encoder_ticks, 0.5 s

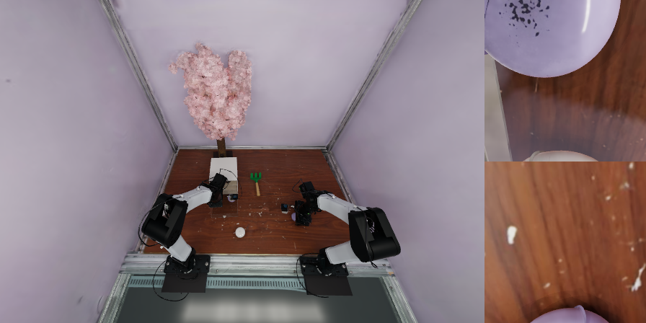R joints 11 85 40 -41 -9 -69, 220 -232 16, 4 17 -99, 99 -16 1, 70. L joints -24 94 50 -28 -10 66, 311 203 31, 34 4 -94, -94 -4 -35, 47. Camera -116 50 876, 64 2 -77, 1 -100 -1
2175,3019,2504,1585,1946,1259,70,1780,3115,2612,1727,1935,2797,47

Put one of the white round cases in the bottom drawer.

2175,3019,2504,1585,1946,1259,71,1786,3111,2612,1741,1939,2797,37
